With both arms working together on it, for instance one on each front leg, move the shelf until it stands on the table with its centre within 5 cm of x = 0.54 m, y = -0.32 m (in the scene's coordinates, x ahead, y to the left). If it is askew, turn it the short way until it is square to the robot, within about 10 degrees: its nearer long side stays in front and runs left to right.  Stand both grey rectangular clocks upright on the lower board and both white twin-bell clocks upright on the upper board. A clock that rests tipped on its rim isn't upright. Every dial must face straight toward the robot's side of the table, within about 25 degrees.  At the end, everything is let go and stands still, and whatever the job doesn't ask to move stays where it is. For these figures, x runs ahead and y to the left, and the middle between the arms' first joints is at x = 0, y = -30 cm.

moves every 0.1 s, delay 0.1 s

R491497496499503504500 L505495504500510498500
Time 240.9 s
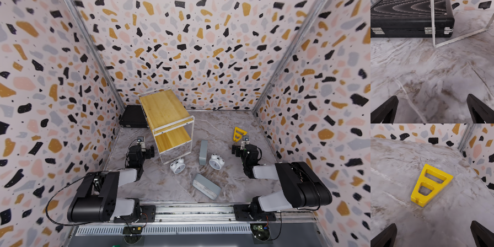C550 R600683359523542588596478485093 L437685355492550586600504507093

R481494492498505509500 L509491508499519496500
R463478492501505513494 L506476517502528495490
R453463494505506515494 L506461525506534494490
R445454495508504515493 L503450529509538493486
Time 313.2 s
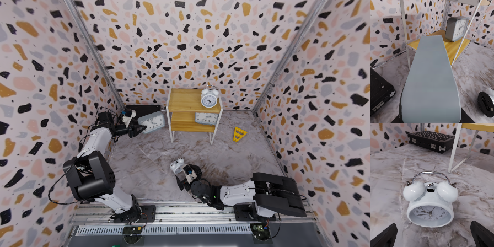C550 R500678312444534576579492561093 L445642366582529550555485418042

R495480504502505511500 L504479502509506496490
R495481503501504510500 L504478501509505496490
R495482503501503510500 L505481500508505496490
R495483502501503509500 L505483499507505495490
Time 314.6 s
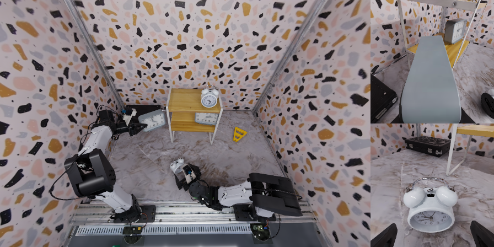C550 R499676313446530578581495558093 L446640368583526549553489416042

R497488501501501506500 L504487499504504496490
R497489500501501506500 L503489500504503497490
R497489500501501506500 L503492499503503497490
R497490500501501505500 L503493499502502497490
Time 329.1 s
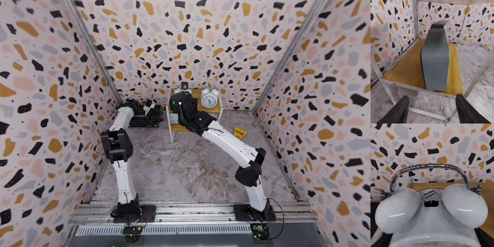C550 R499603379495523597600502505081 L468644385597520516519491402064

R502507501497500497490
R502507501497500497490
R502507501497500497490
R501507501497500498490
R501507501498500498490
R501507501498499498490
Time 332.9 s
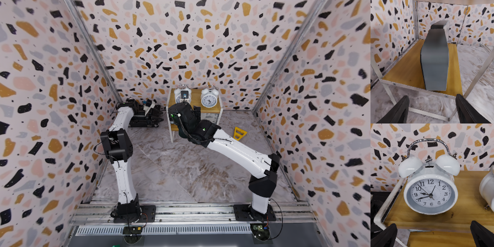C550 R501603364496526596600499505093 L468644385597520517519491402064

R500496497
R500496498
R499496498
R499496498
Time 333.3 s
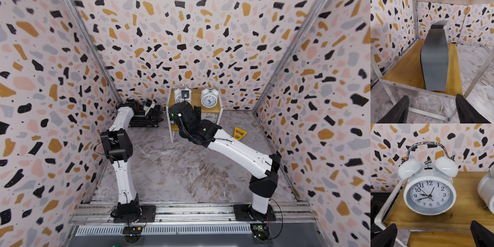C550 R501603364496526596600499505093 L468644385597520517519491402064

R499496498
R500496498
R499496498
R499496498
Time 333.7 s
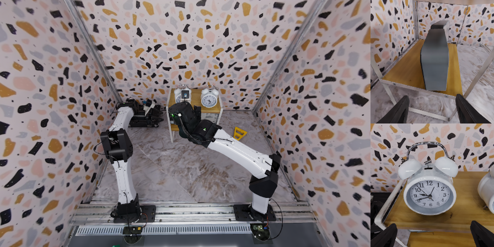C550 R501603364496526596600499505093 L468644385597520517519491402064

R499496498
R499496497
R500496498
R500496498
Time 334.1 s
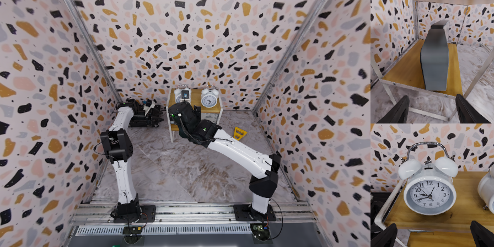C550 R501603363496526596600499505093 L468644385597520517519491402064

R500496498
R500496498
R500496498
R500496498
R500496498
R500496498
R500496499
R500496499
done
